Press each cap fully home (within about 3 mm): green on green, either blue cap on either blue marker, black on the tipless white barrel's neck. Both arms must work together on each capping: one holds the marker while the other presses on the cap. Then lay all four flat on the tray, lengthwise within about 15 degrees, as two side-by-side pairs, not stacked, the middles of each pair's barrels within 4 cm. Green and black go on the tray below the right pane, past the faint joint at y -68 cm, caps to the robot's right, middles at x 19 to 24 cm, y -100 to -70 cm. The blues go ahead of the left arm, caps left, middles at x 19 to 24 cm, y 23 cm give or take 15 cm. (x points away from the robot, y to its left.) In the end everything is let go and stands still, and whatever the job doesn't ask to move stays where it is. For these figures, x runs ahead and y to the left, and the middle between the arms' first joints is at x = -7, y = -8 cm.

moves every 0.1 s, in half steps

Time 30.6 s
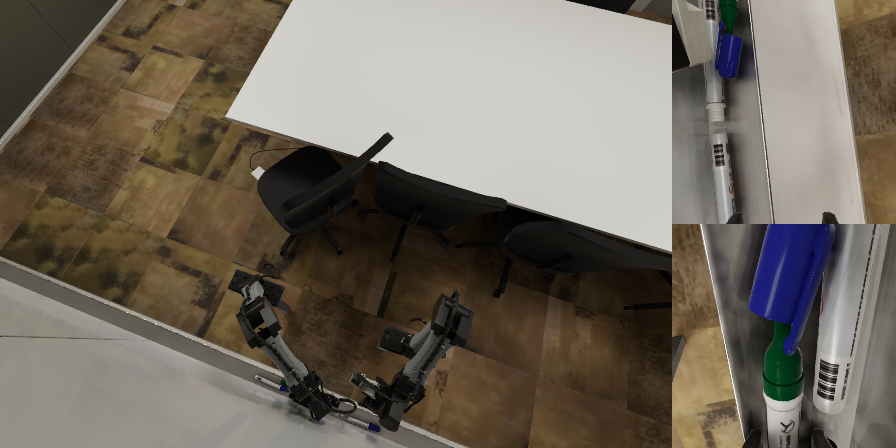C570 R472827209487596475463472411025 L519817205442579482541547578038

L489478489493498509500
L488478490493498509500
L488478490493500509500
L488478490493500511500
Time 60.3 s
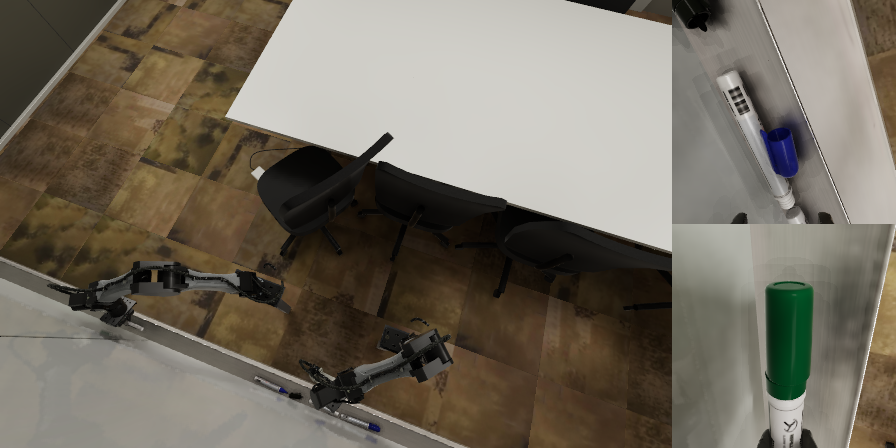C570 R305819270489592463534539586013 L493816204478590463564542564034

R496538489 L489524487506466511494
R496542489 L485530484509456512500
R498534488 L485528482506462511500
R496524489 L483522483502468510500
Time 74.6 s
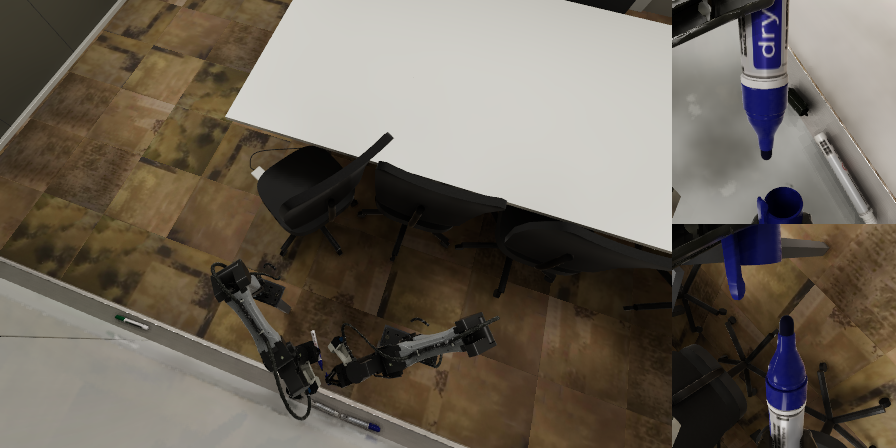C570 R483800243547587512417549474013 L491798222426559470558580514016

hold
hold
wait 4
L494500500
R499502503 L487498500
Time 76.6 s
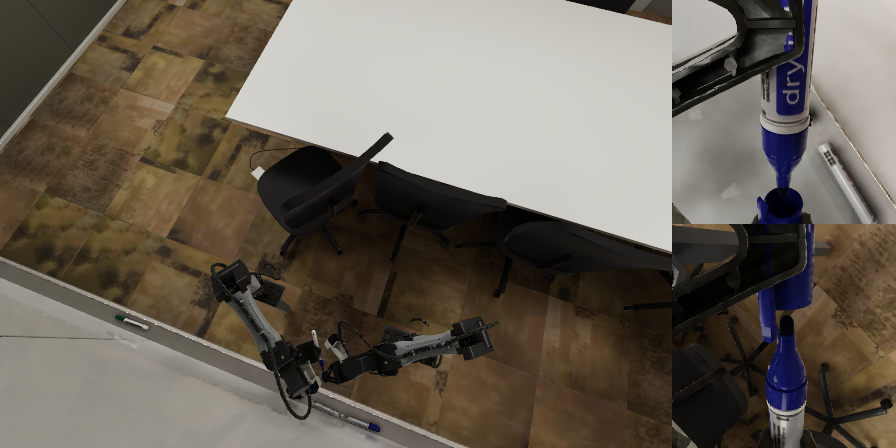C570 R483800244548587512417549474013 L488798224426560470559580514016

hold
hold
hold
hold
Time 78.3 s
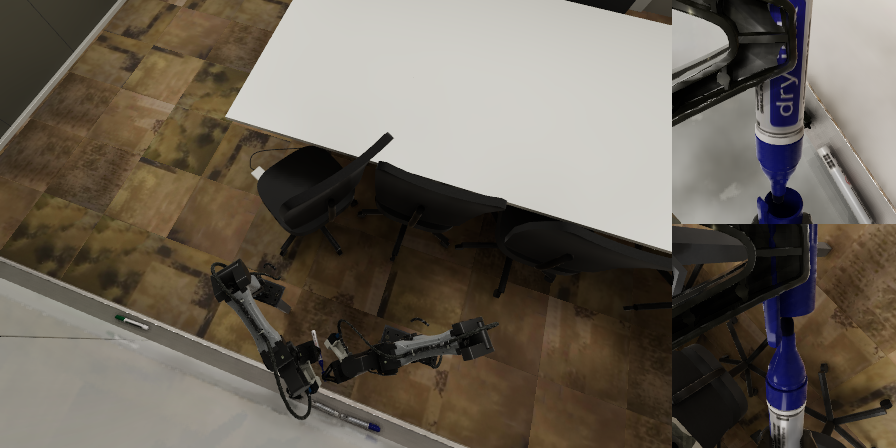C570 R483800244548587512417549473013 L488798224426559470558580514016

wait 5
L501500502
L499500503
L498502507
L497502510
L497502510
L497502510
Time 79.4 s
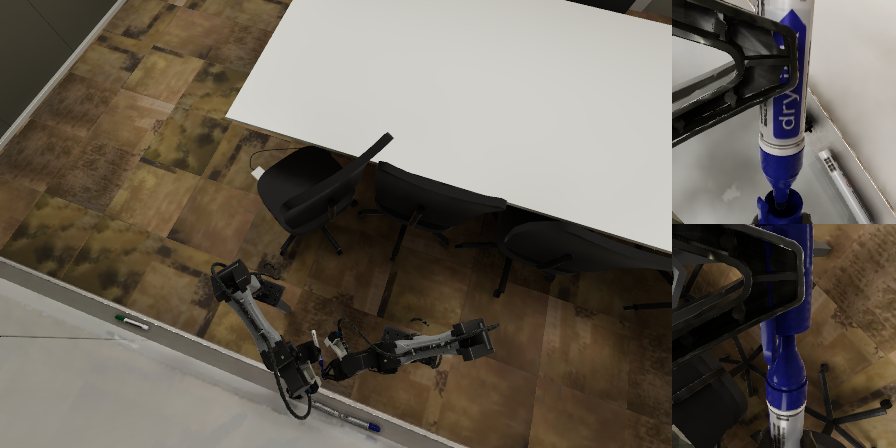C570 R483800244548587512417549473013 L488798226425559470558580513016

L496504512
L494504517
L494504517
L494504517
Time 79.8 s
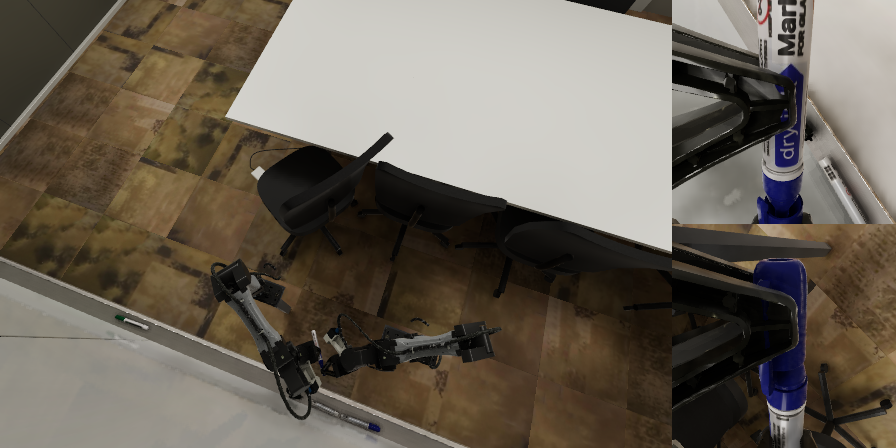C570 R483800244548587512417549473013 L487798229425559471558580513016

R499498496498500501490 L491506527504502499490
R500498494 L486504537506508500490
R499498492 L487504533508510499490
R502492478490502497490 L485502540511514500490
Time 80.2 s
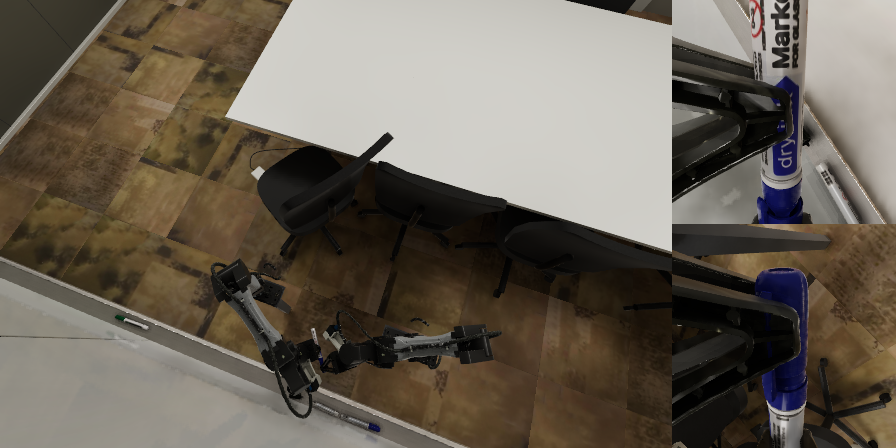C570 R483800245547587514417549474013 L487798231425559470558580513016

R504488466485504495490 L485500544511518500490
R507486461483504496490 L482500549511520502490
R508484454480504493490 L483498551513522501490
R512482446478504491490 L483498551513522501490
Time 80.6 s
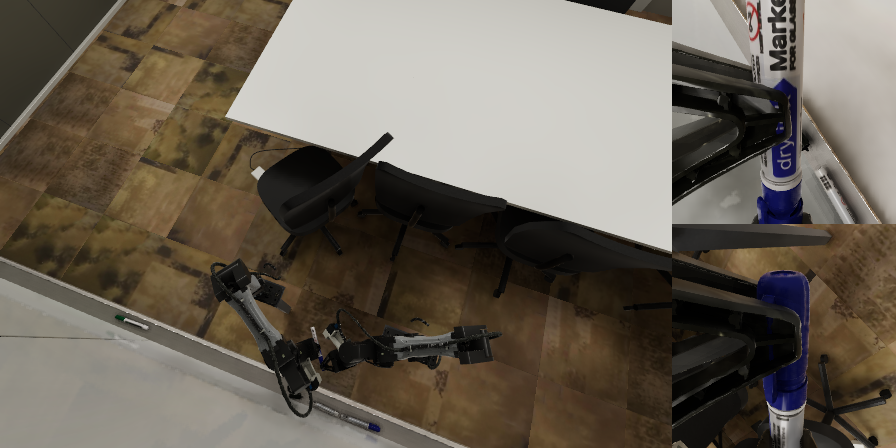C570 R483800246546587515417549474013 L486799232425559471558580513016

R513478437475506490490 L482498554513524501490
R513476433473506491490 L481498558515526501490
R513474427471508490490 L480498561516528503490
R513474427471508490490 L481498558515528501490
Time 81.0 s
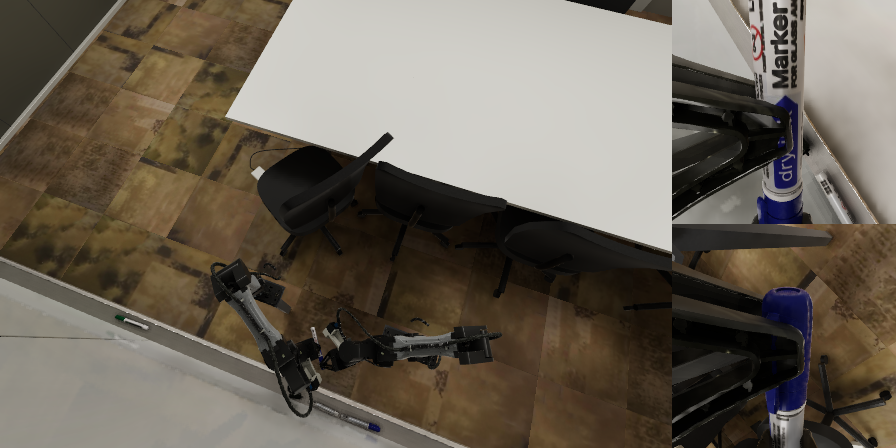C570 R483800246547587515417549473013 L486799233424559473558580513016

R512474429471508492490 L482498556515526501490
R512474429471508492490 L482498556515526501490
R512474429471508490490 L482498556515526501490
R512474429471508490490 L482498556515526501490
R512474429471508490490 L482498556515526501490
R514474429471508490490 L482498556515526501490
R514474429471508490490 L484498555515526501490
R514474429471508490490 L484498555515526501490
R509482450480506493490 L489498538511518500490
R505490473488502496490 L493500522506510500490
R501494487493502498490 L497500510503506501490
R500500500498500501490 L500500500500500500490
R499500498498500501527
R496502495498502501527
R494498496498502501520
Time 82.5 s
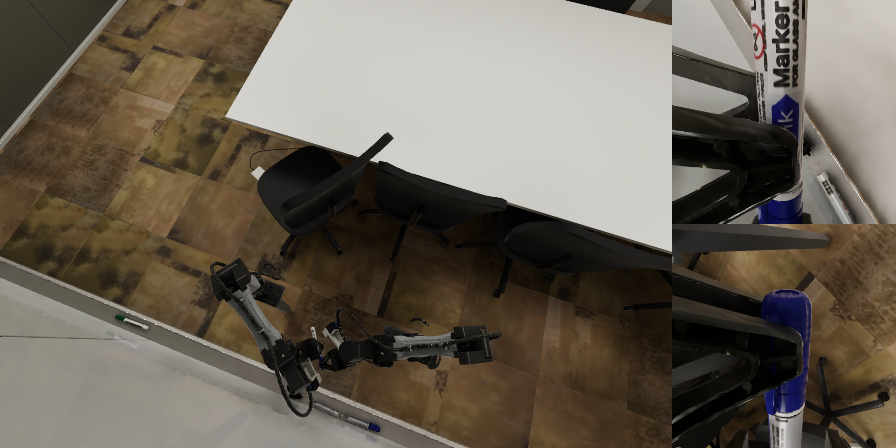C570 R483800246546587514417549473038 L486798233424559473558581513016

R492492496
R481472488497498503500
R467452480496496506500
R472462453479480518500 L516508481504490494490
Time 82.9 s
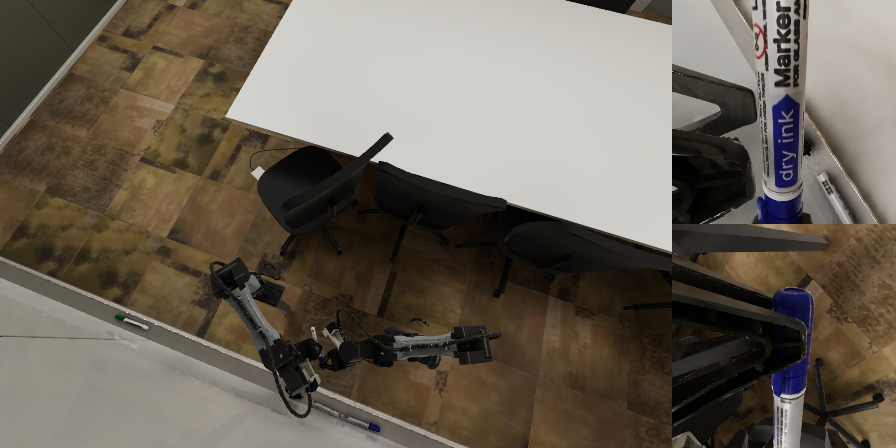C570 R481796244546588512417547469038 L486798233424559473558580513016

R475482433466468530500 L534516459511480489490
R481512422458456541500 L561526430518464480490
R481538415458452552500 L580532410523452476490
R482542413457448557500 L595538407528444472490
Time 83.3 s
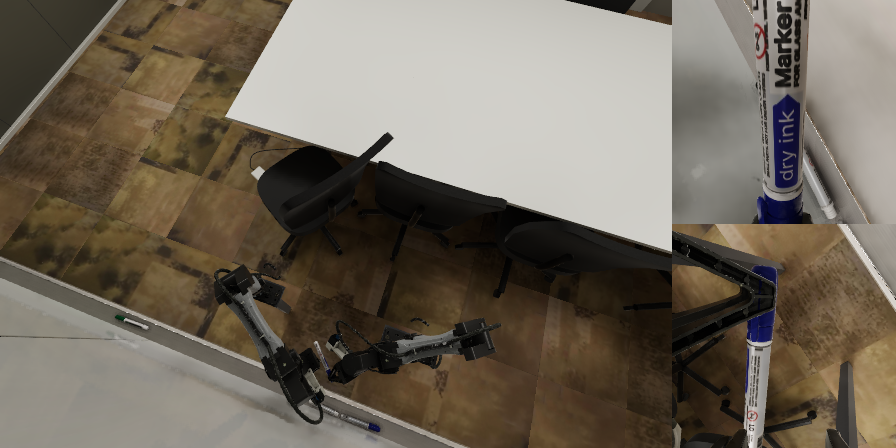C570 R480794232530595498420524445038 L495803221436567463560574531016

R484534406453446558500 L600534409532442471490
R484526406455450555500 L604528412533440473490
R485524409458454552500 L605526416533438473490
R486520424467462544500 L610530422534438472490
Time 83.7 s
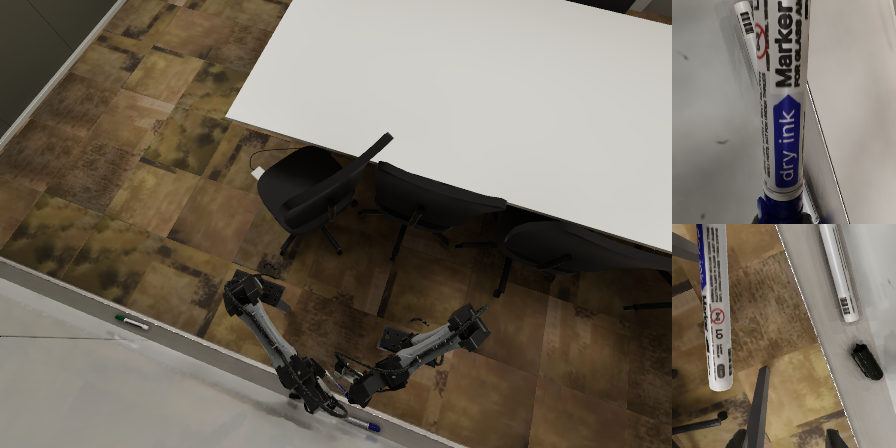C570 R480797220509598482434492425038 L512807204462580454552560561016

R489518431474470538500 L613532426536440471490
R492512452482480526500 L601532434533446475490
R495510470489488517500 L588534444529454481490
R497510482495494510500 L551542464521472488490
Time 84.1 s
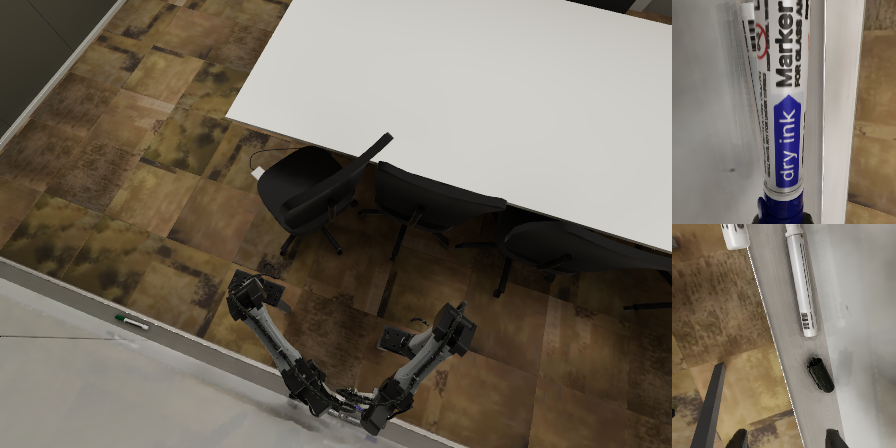C570 R479798215500596474444478420038 L529813192487590459535543583016

R499512485498498505500 L523546476512486493490
R502512489 L500530489506496500490
R502512489 L495514491
R501512491 L495506498
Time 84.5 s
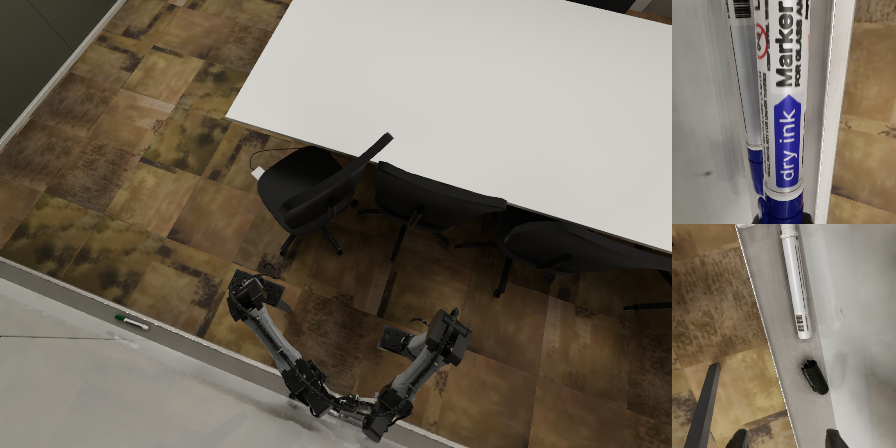C570 R479798214499596473445477420038 L531817189490591461533540586016

R502510493 L498506501
R500504496 L501506502
L501508504
L501508504
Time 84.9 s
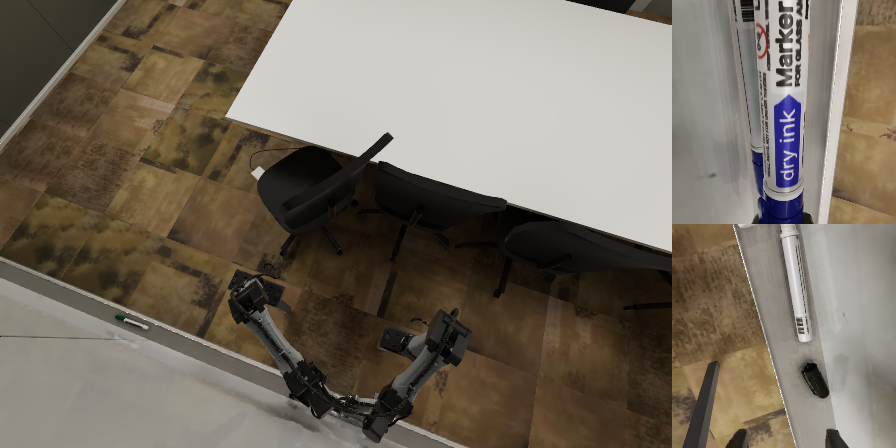C570 R479800213499596473445477420038 L530817189489591461532541585016

L501506504
L501504502
hold
hold
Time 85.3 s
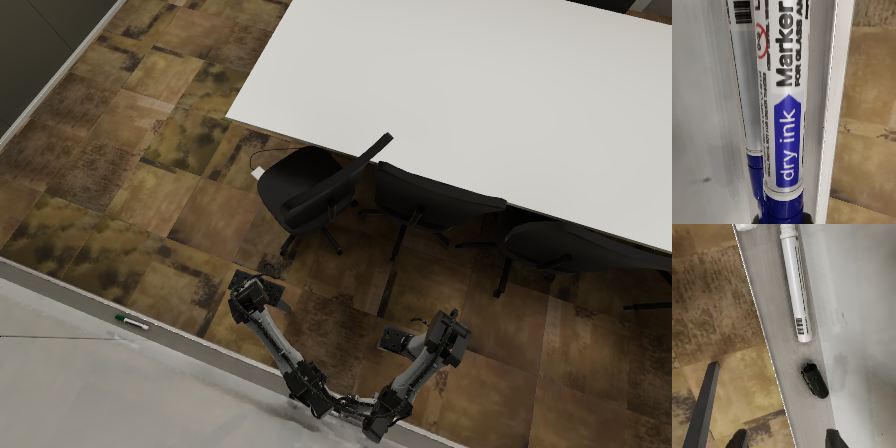C570 R479799213499596473445477420038 L530818189489592462532539586016

hold
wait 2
L508512493
L514520486
L516526481
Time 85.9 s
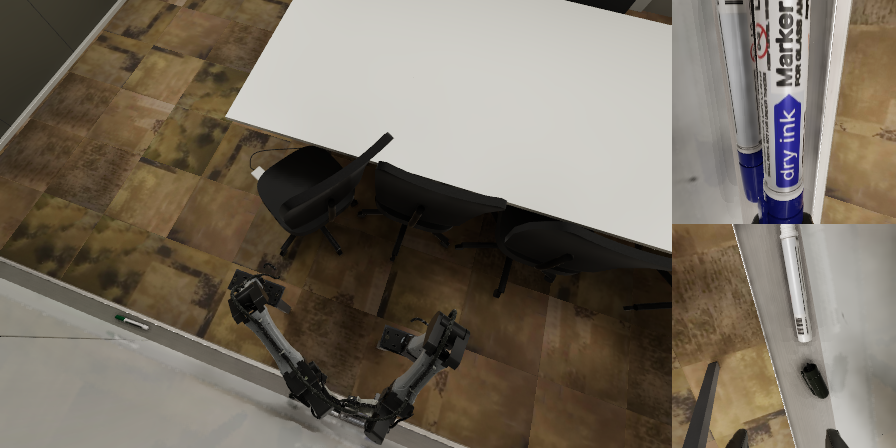C570 R479799213499596473445477420038 L533820189491592463531538587016

L506522483
L498516484496506501490
L495514487496506501490
L496508489496506501490
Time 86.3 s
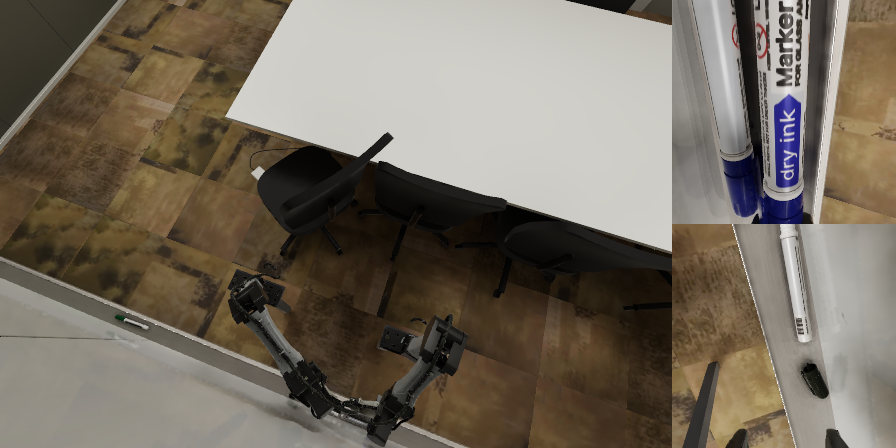C570 R479799213499596473445477420038 L534824187491593464531537587016

L495510493
L495510493
L496516495
L496512495
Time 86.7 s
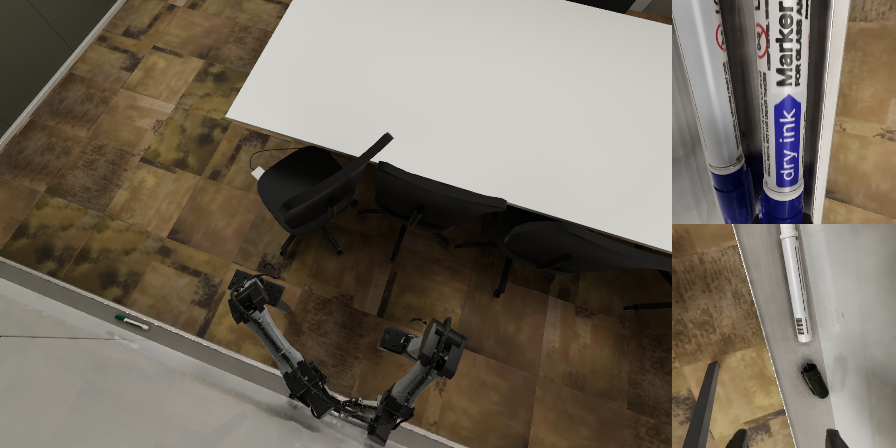C570 R479799213499596473445477420038 L534826187491593463532538587016

L496504495
L496500495
L497498497
hold
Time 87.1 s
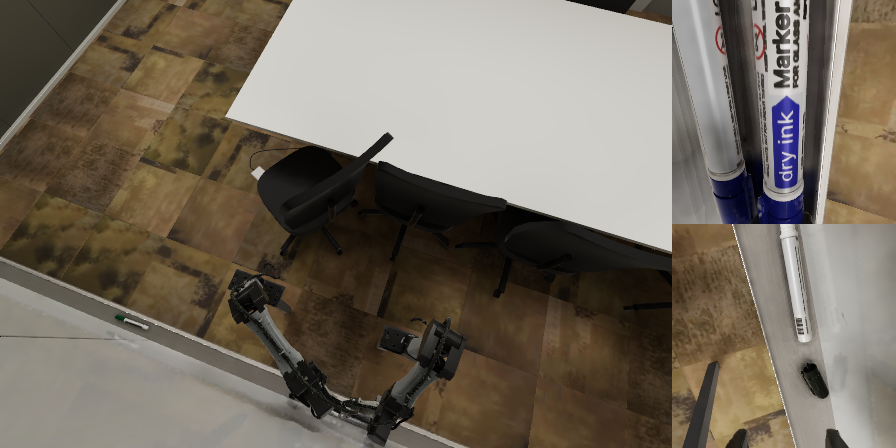C570 R479799213499596473445477420038 L534827186490592463532538587016

hold
hold
L497500499499500498514
L498500501500500500509
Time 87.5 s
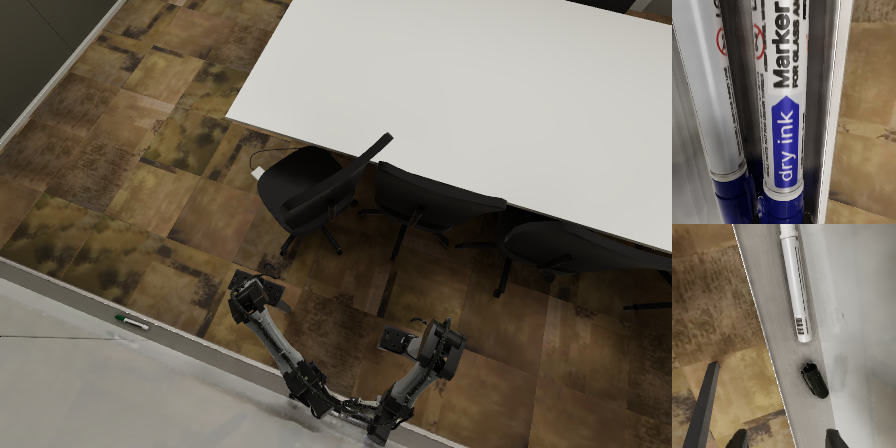C570 R479799213499596473445477420038 L533826186490592462532539586022

L500498500500500500507
L504500505
L504486511
L506470515
L512448521501502497500
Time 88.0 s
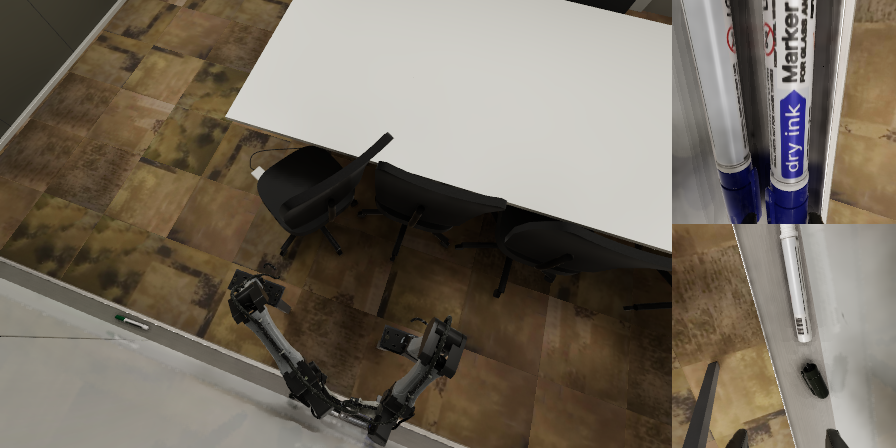C570 R479799213499596473445477420038 L533825186489592462532539586025

L517432523
R513510489496494508500 L538434526499512496513
R523522476493490515500 L559446533498520494513
R523524476493490515500 L554468531500518494508
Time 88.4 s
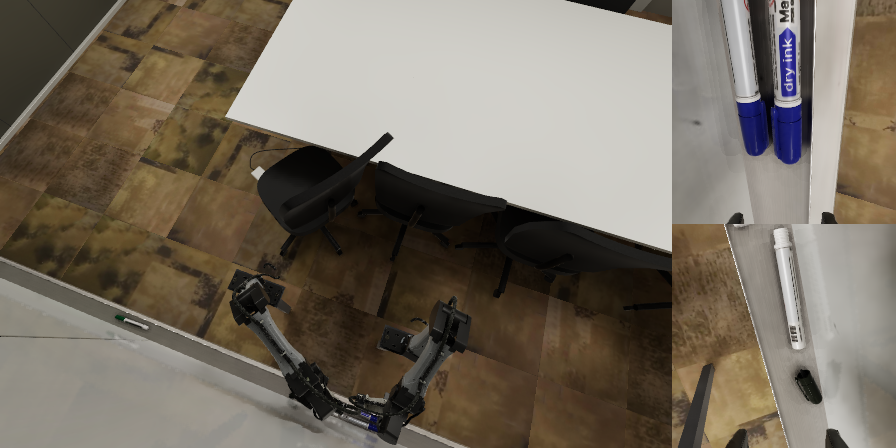C570 R480799212498596471446475420038 L538815189488591460535541584037

R531542469492486524500 L552492536501522491500
R533548464490482529500 L548510542505526490500
R537546456487482528500 L549514539503526490500
R527550464489484528500 L538508528502524493500
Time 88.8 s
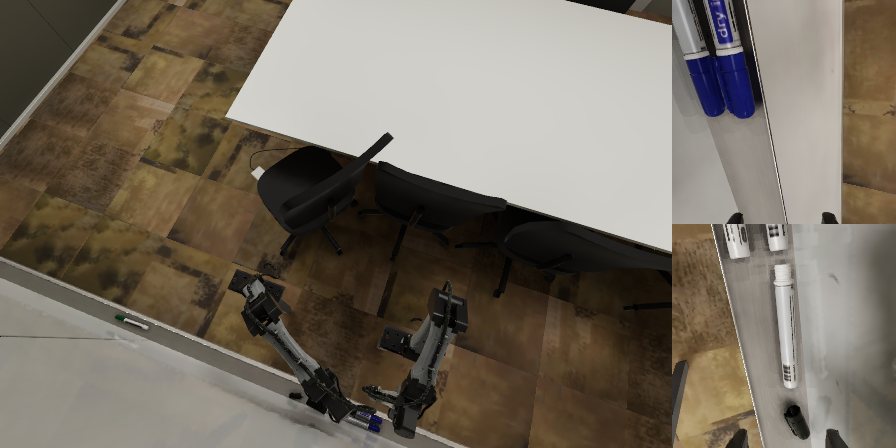C570 R487805206491594467456466417038 L547814194489591461543540581037

R515544471489488523500 L522508519500522496500
R511536472490490519500 L516510515500518496500
R509532478491492516500 L512510515499516498500
R510526481494494513500 L508506510499512498500
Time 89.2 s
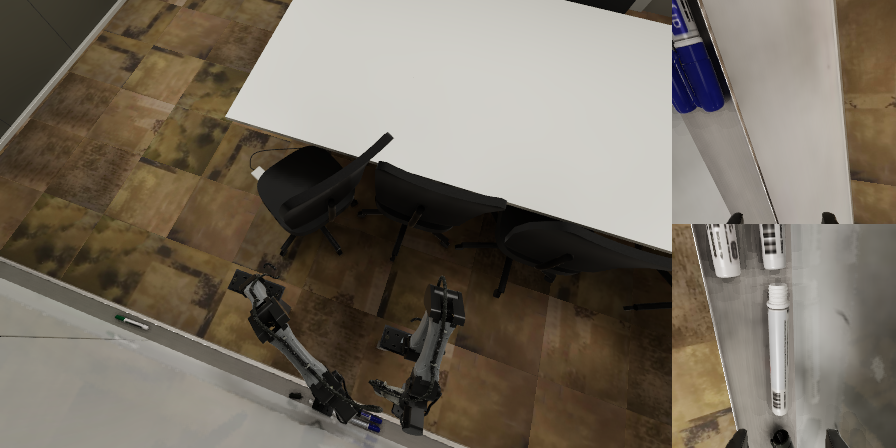C570 R489811202485591462464459416038 L551816196488592462550539577037

R506526487495494510500 L503502507498508501500
R503526490496496508500 L500502504500506500500
R500528494498496507500 L500500504
R499534496498498507500
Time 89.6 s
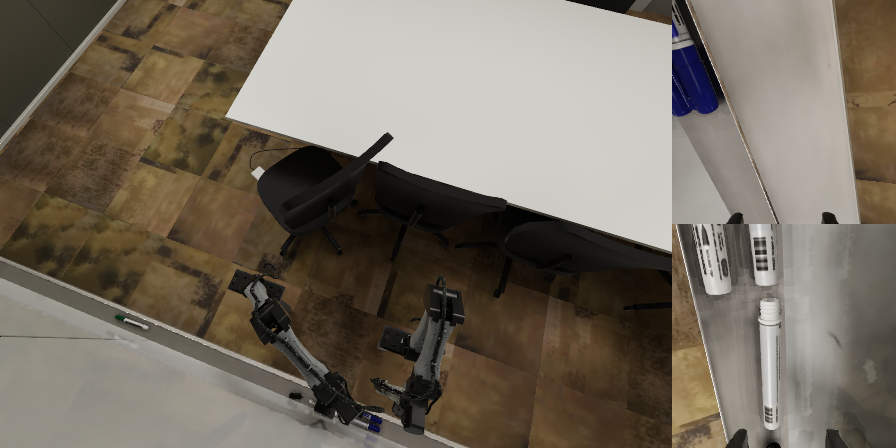C570 R490812200485590460465457417038 L551816196488592462553538576037

R495540498501498508500
R492540501503498507500
R491536504504498509500
R491532505504500509500
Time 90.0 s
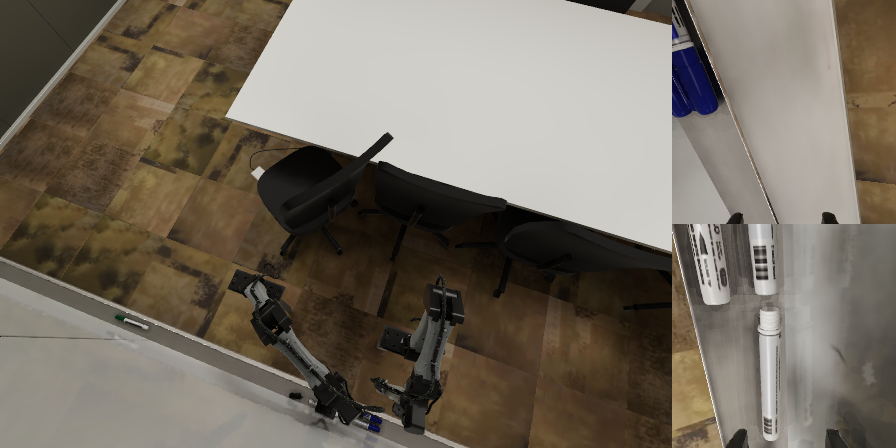C570 R491813199485590459466456417038 L551816197487592462553538576037

R489530506504500509500
R489528506503500507500
R491526505503500507500
R491524505503500507500
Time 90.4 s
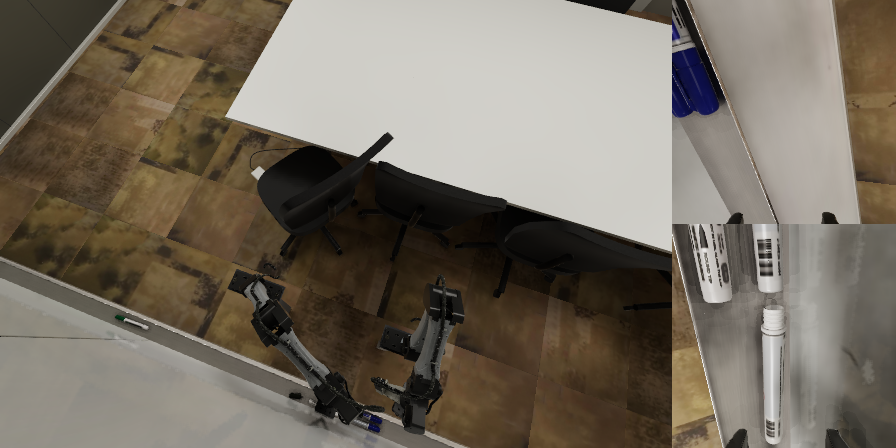C570 R490816200484590460466456417038 L551816197487592462553539576037

R495516504
R497508503
hold
hold
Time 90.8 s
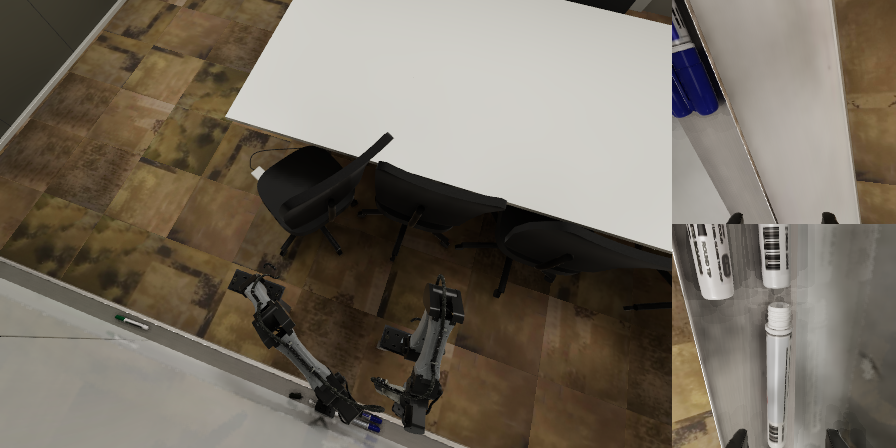C570 R489817200482590460467456416038 L551816197487592462553539576037

hold
R497510499497500493490
R493522494494500485490
R495526491494500485495
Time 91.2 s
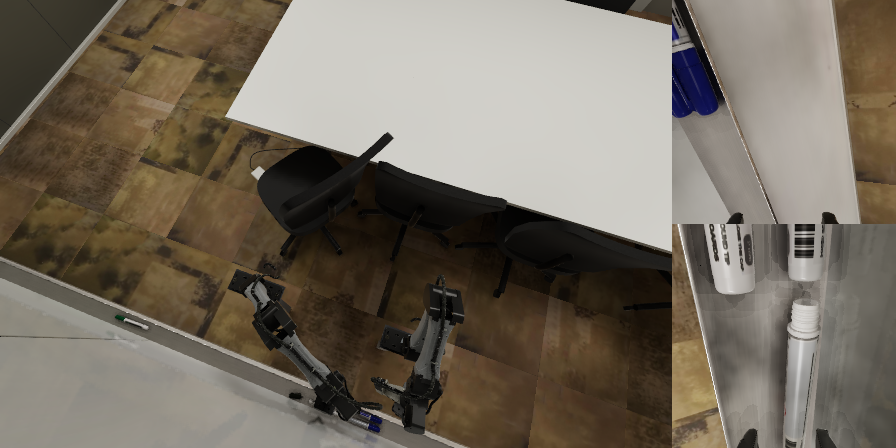C570 R488822201481590461468457416029 L551816197487592462553539576037

R505504479490502480500
R516474468488502479500
R512478470489502483500
R507484478493502486500
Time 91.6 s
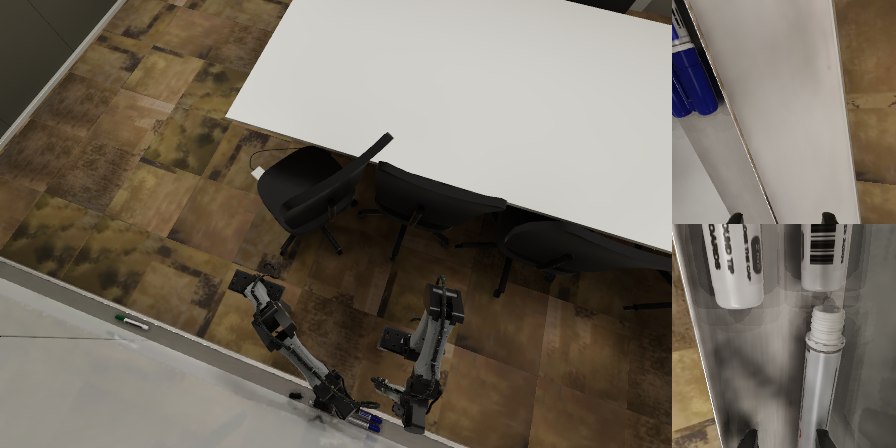C570 R488826200484590459467456417029 L551816197487592462553539576037

R503486484495502487500
R501490487496502489500
R501494485496502491500
R500500487498502490500
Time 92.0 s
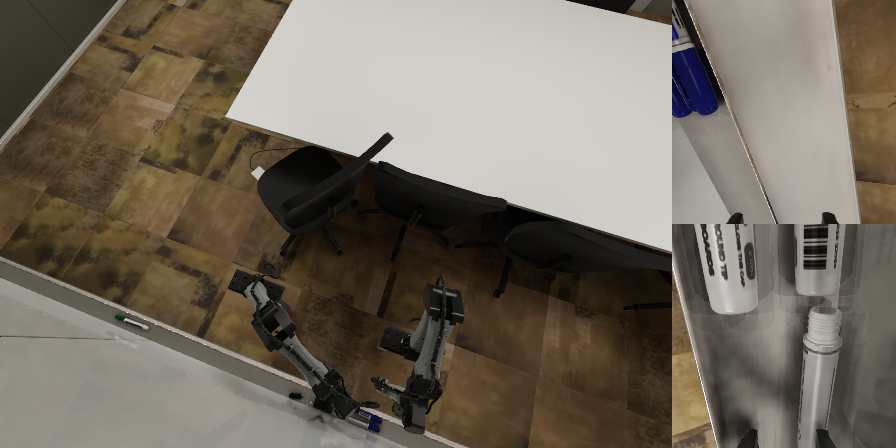C570 R488826200485589458466455417029 L551816197487592462553539576037

R498506490501502491500
R497506493502502493500
R497506493502502493500
R497506493502502493500
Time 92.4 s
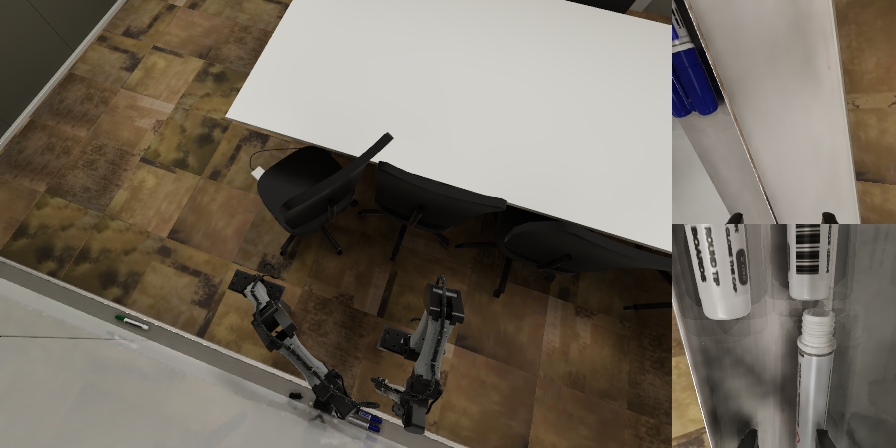C570 R488826199485589457466455418029 L551816197487592462553539576037

R495506493504502492500
R496506495504502492500
R496506495504502492500
R496506495504502494500
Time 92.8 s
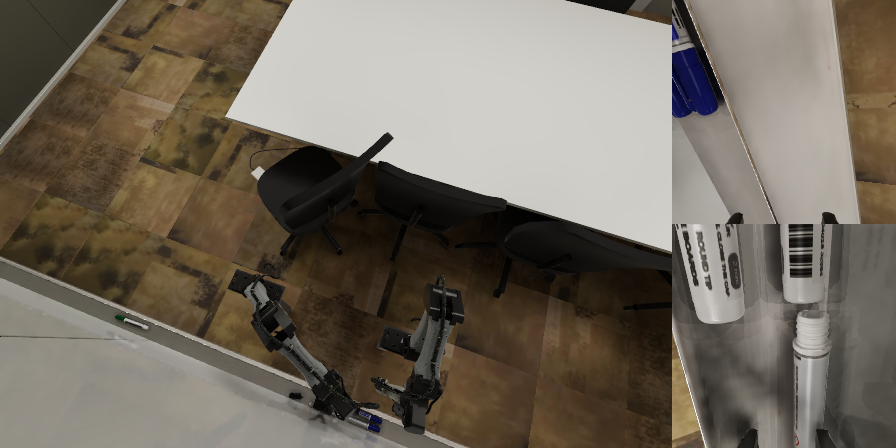C570 R488826199486589457466454418029 L551816197487592462553539576037

R497506497504502494500
R496506500505500496500
R496506500
R500498500501500497500
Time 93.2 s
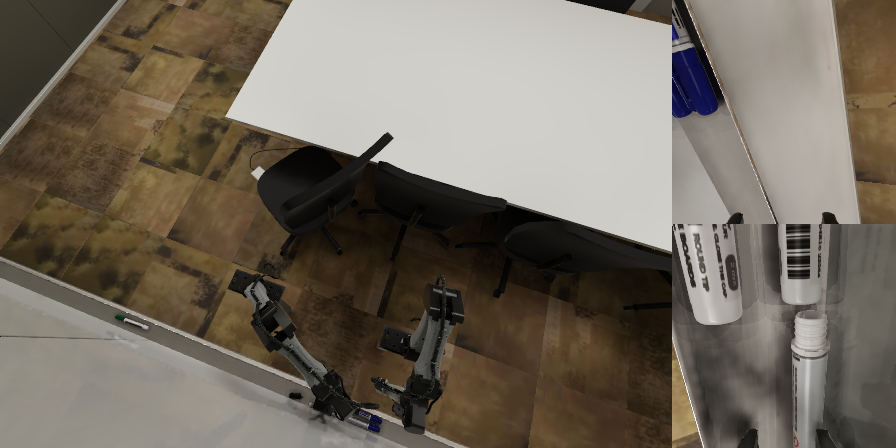C570 R488826199486589457466455418029 L551816197487592462553539576037

R502490499497500499500
R499490496
R493490494499502498500
R489494493499504498494
R488496492499504498494
R486500492
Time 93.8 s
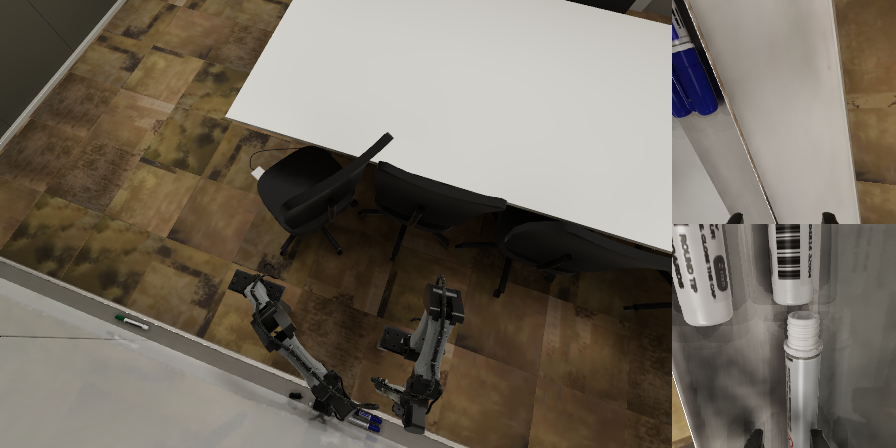C570 R488826198486589456466454418023 L551816197487592462553539576037

R485504495504504499500
R484506497
R485510499504504500500
R485510499
R485508499
R485510499504504500500
R485510499
R485510499
R485508499
R487508499
R485508499
R495494498499502498500
R503478497497500497500
R500476496
R497476493
R495480491
R493486492497502497500
R491488493497502499500
R491492493
R489496493500504500500
R489498493
R489500493
R487502494
R487502494
R487502494
R487502494
R487502494
R487502494
R487502494
R487502494
R487502494
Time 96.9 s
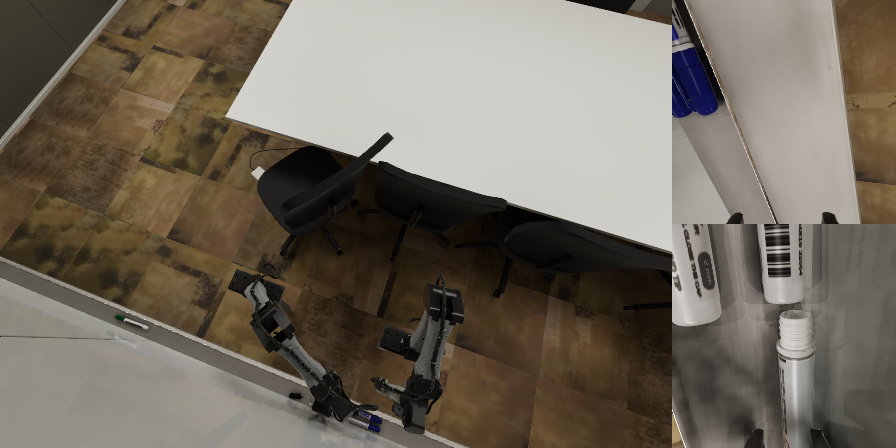C570 R487826197486588455465454419023 L551816197487592462553539576037

R490500497
R493500498
R495500498
R495500498
R495500498
R495498498
R495500498
R495500498
R494512502504500500495
R494524507508498499495
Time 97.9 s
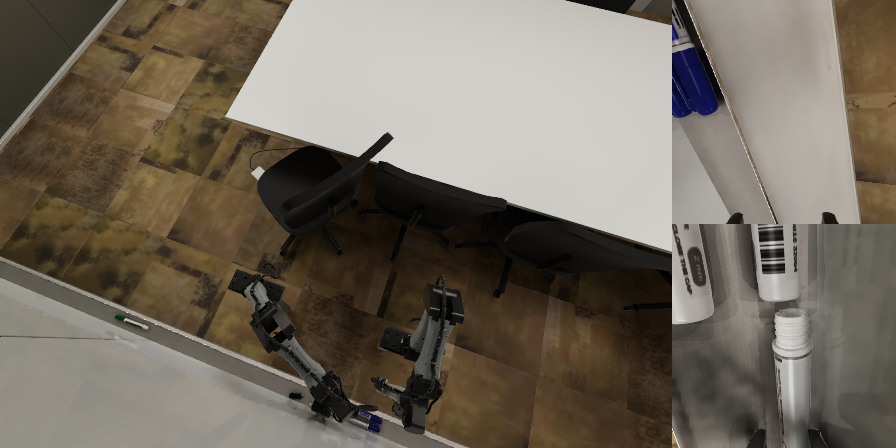C570 R487826197486588455465453419020 L551816197487592462553539576037

R495522508508498499500
R495524510509498501500
R493524511509498501482
R493524511509498501482
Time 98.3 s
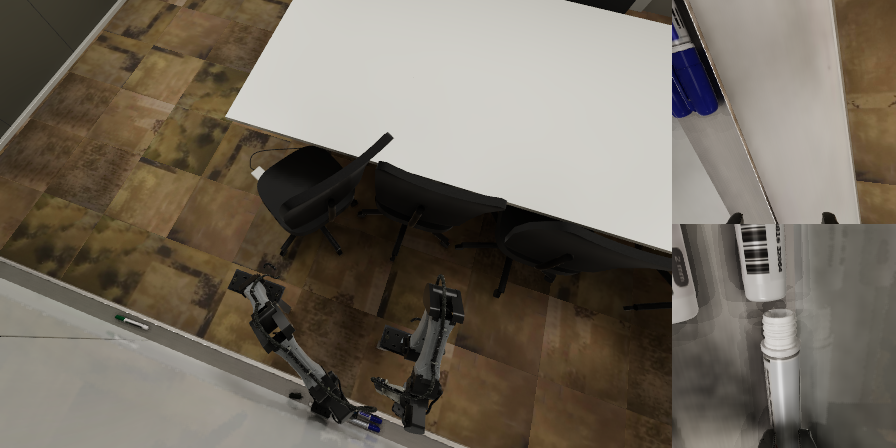C570 R487826196486588455464453419012 L551816197487592462553539576037

R500520511508498499489
R500514506506498500489
R502496510506498500489
R504476511506498500490
R504476511506498500490
R507478512
